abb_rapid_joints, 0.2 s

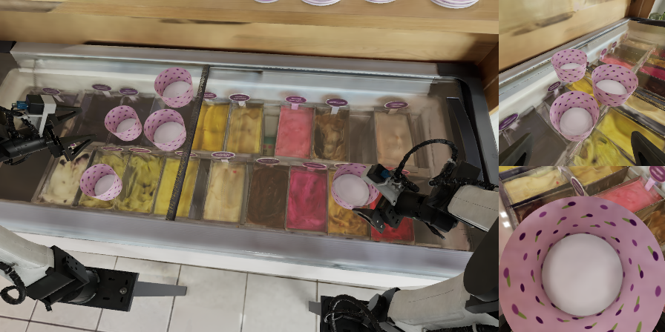R joints -26 100 38 -23 -44 -84, 277 -313 36, 36 61 -71, 87 -50 2, 94. L joints 39 109 62 -34 71 82, 361 394 139, 63 -71 -32, -75 -66 -1, 93. Camera 28 -88 730, 40 9 -91, 11 -99 -5
T_ROB_R: MoveAbsJ [-25.9,100.2,38.1,-22.9,-44.5,-84.2], vmax, fine, tool0;
T_ROB_R: g_MoveTo 93.7;
T_ROB_L: MoveAbsJ [38.6,109.2,61.6,-34.2,71.3,81.7], vmax, fine, tool0;
T_ROB_L: g_MoveTo 93.0;

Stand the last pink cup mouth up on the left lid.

T_ROB_R: MoveAbsJ [-24.2,102.3,37.8,-20.1,-44.2,-81.6], vmax, fine, tool0;
T_ROB_R: g_MoveTo 94.0;
T_ROB_L: MoveAbsJ [38.6,109.2,61.6,-34.1,71.3,81.6], vmax, fine, tool0;
T_ROB_L: g_MoveTo 94.0;
